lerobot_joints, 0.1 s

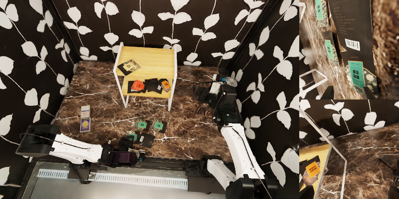R joints 1 58 46 -14 -12 18, 348 -259 258, 88 23 -42, 6 -93 -37, 94. L joints -91 70 20 -18 -45 29, 118 96 51, 70 -28 -65, -61 22 -76, 34. Camera -117 -13 890, 52 2 -85, 6 -100 1
{"right_j1.pos": 1.3, "right_j2.pos": 57.6, "right_j3.pos": 45.9, "right_j4.pos": -13.5, "right_j5.pos": -12.4, "right_j6.pos": 18.3, "right_grip.pos": 100, "left_j1.pos": -90.8, "left_j2.pos": 70.1, "left_j3.pos": 20.0, "left_j4.pos": -17.7, "left_j5.pos": -45.5, "left_j6.pos": 29.4, "left_grip.pos": 36}

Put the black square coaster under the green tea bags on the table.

{"right_j1.pos": 1.3, "right_j2.pos": 57.6, "right_j3.pos": 45.9, "right_j4.pos": -13.5, "right_j5.pos": -12.4, "right_j6.pos": 18.3, "right_grip.pos": 100, "left_j1.pos": -91.9, "left_j2.pos": 70.0, "left_j3.pos": 18.6, "left_j4.pos": -19.0, "left_j5.pos": -47.2, "left_j6.pos": 27.3, "left_grip.pos": 38}
